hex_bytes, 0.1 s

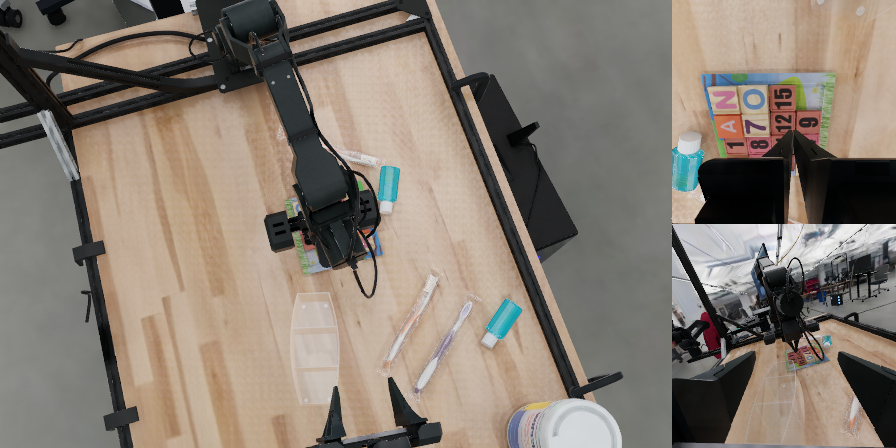R 41 971 51, -18 1 98, 95 28 17, 80. L -24 1110 329, -2 100 1, -96 -2 -27, 0. Camera 1156, 0 96 30, 100 0 0

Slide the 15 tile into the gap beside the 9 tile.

8008008008008008000027FB8017FE800800800FFF
